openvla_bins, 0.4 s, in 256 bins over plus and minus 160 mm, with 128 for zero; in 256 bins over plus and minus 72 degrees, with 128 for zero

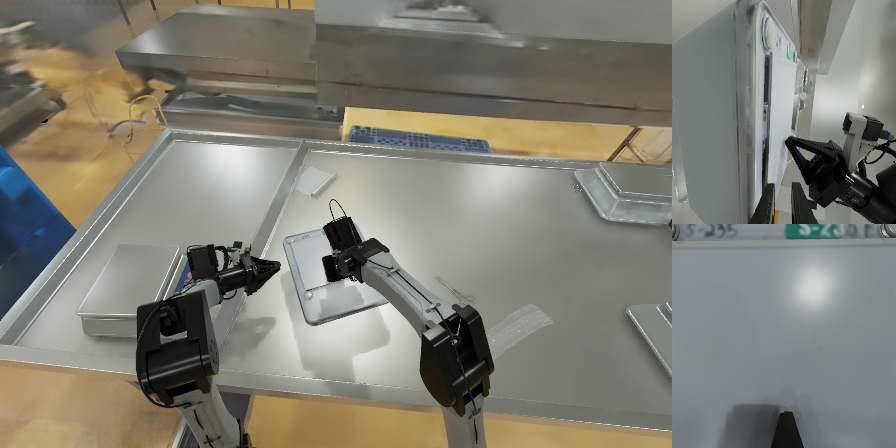R 6 119 854, -18 21 96, 95 -22 23, 0. L -163 115 836, 86 -21 46, 17 -74 -65, 13. Camera 851, 2 -67 -74

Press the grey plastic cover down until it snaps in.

129 142 139 128 128 128 0 128 128 128 128 128 128 37
